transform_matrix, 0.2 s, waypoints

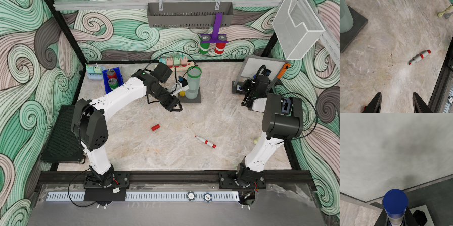R 492 -416 106, 90 -20 -39, -35 -87 -35, 17. L 288 -18 172, -1 -58 -81, -81 -47 34, 41. Camera -157 2 876, 51 2 -86, 0 -100 -2
right matrix: 0.271 -0.346 0.898 0.492 -0.446 -0.872 -0.201 -0.416 0.853 -0.345 -0.391 0.106; gripper: 0.017
left matrix: 0.582 -0.813 -0.011 0.288 -0.667 -0.469 -0.580 -0.018 0.466 0.344 -0.815 0.172; gripper: 0.041

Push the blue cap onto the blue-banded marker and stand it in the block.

right matrix: 0.344 -0.332 0.878 0.487 -0.380 -0.905 -0.193 -0.414 0.859 -0.267 -0.437 0.092; gripper: 0.000
left matrix: 0.580 -0.814 -0.012 0.288 -0.669 -0.468 -0.578 -0.018 0.465 0.344 -0.816 0.172; gripper: 0.042
